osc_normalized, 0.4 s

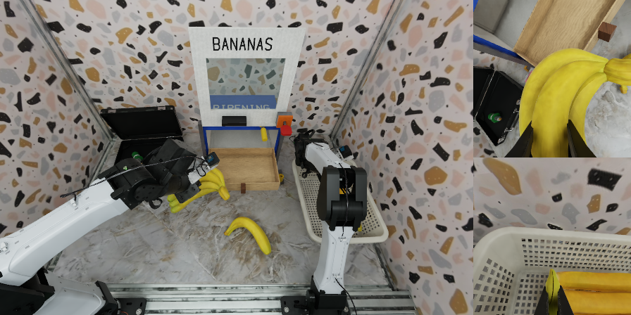R 414 -462 124, -1 -88 -48, -100 -3 9, 9. L 301 59 262, 59 -23 -77, -74 -55 -40, 31. Camera -60 -57 795, 64 -2 -77, -1 -100 1

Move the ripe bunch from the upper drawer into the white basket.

[-0.004, -0.001, -0.002, 0.000, 0.000, 0.000, 1.00, 0.200, -0.293, 0.022, -0.021, -0.040, -0.080, 1.00]
